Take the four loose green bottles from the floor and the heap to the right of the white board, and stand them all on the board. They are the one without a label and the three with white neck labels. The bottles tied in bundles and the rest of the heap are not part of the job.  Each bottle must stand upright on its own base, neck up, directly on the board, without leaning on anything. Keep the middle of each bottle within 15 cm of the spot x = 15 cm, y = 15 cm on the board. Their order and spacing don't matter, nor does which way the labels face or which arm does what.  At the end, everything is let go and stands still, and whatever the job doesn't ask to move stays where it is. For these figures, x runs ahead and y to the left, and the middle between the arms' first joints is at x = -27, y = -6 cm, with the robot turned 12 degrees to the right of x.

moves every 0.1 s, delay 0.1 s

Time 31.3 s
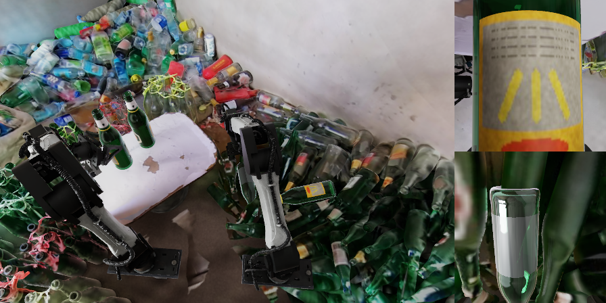C558 R523739392524597500595476517075 L409683374555554564422505562064

R492535509504499493500 L510499505511503495490
R499525506503501495500 L509497504510503495490
R503520505502501495500 L508500503507503495490
R504514501500501496500 L509499502505502495490
R504510500500501496500 L509499500503502495490
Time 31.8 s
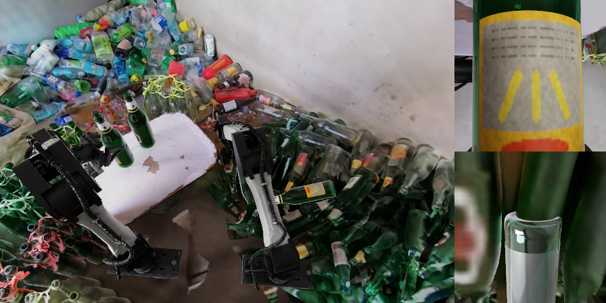C558 R519749395527596505594472518075 L409685375556548567423500564064

R505508498499501496500 L509499499503502495490
R505508497499501496500 L509499499502502495490
R505508496499501496500 L509499499502502495490
R505508496499501496500 L509499498502502495490
R505508496498501496500 L509499498502502495490
R506508495498501496500 L509499498502502495490
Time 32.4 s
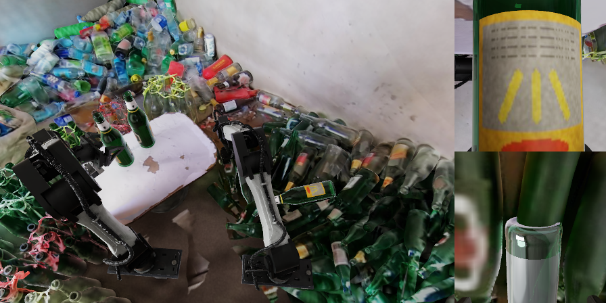C558 R519749396527596507594472518075 L409685375556547568423500564064

R506508495498501496500 L509499499502502496490
R506508495498501495500 L509499499502502496490
R506508494498501495500 L509499498501501496490
R506508495498501496500 L509500498501501496490
R505508494498501496500 L509500498501501496490
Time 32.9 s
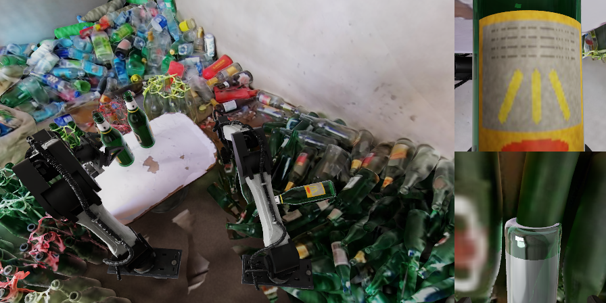C558 R519749396527596507594472518075 L410685376556547568423499564064

R505508494498501496500 L508500498500501496490
R505508494498501496500 L508500498500501496490
R505508494498501496500 L508500498499501496490
R505508494498501496500 L508500498499501496490
R505508495498501496500 L508500498499501496490
R503506495498501497500 L508500498499501497490
